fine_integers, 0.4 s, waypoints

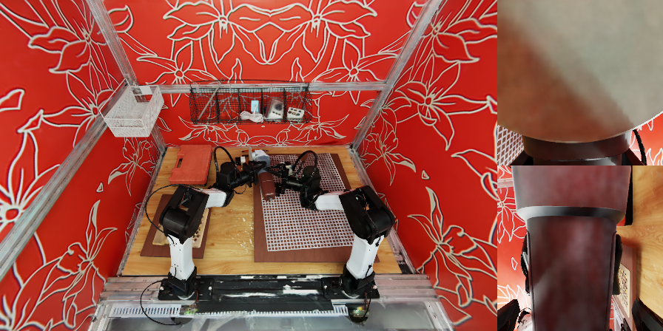R 382 -8 183, 29 96 -2, -11 2 -99, 94. L 433 3 181, 50 -86 -6, 8 -2 100, 58. Camera -136 63 872, 65 1 -76, 0 -100 -1
38178,-787,18330,-15574,3197,-1441,9422,43296,253,18082,15722,4686,3625,5751

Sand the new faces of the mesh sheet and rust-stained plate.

38741,-586,18913,-15497,3348,-1556,9436,43195,275,21054,14914,3814,4394,1751
